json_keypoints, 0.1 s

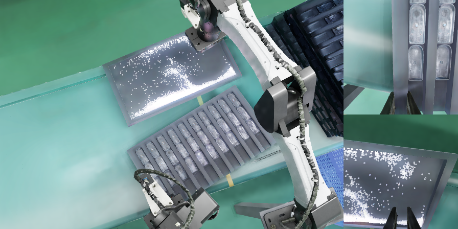R 511 -151 72, 11 1 -99, 23 -97 2, 16. L 137 87 27, 32 9 -94, 25 -97 -1, 18. Camera 143 60 860, 25 -8 -96, -31 -95 0
{"right": {"points": [497.7, -152.3, 190.8, 507.3, -133.7, 71.2, 515.7, -168.7, 71.9]}, "left": {"points": [98.2, 76.0, 140.4, 141.6, 68.6, 27.2, 132.0, 105.1, 27.5]}}

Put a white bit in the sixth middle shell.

{"right": {"points": [503.1, -157.1, 157.8, 503.9, -138.9, 37.7, 514.0, -174.7, 38.2]}, "left": {"points": [98.2, 75.9, 140.4, 141.4, 69.6, 27.3, 132.3, 103.9, 27.5]}}
